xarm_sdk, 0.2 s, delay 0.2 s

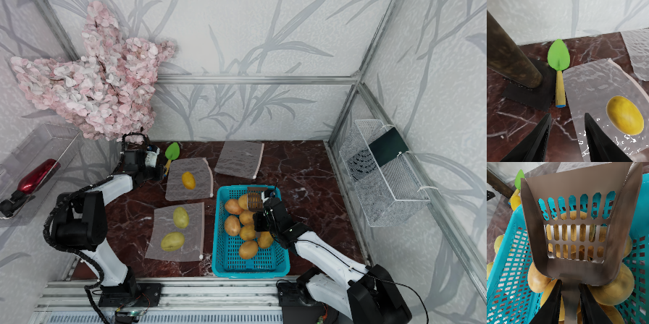R 252 -141 92, 57 40 -71, 18 -91 -37, 23. L 480 295 101, 71 -14 -69, -18 -98 1, 46. Camera -121 -78 894, 63 -1 -78, 0 -100 1
right.set_servo_cartesian([252.3, -140.7, 91.9, -152.8, -36.5, -5.9])
right.set_gripper_position(206)
left.set_servo_cartesian([480.4, 294.6, 100.5, 179.0, -46.3, -9.6])
left.set_gripper_position(415)

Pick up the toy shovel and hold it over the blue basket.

right.set_servo_cartesian([251.5, -139.1, 92.1, -151.6, -37.0, -6.5])
right.set_gripper_position(111)
left.set_servo_cartesian([490.6, 303.6, 88.3, 187.3, -46.1, -13.4])
left.set_gripper_position(405)
